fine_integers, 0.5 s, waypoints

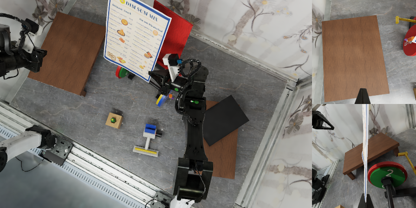R 426 19 216, -2 99 -15, 89 -5 -46, 1. L 298 369 294, 57 1 -82, 2 -100 0, 0. Camera 203 -118 1022, 16 9 -98, 46 -89 -1
42576,1947,21598,-15158,-9448,-7794,98,29840,36940,29397,-29953,-287,-9386,0

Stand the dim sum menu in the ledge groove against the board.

50012,-6161,19374,-15252,-11042,-10488,0,29841,36940,29417,-29941,-286,-9409,0
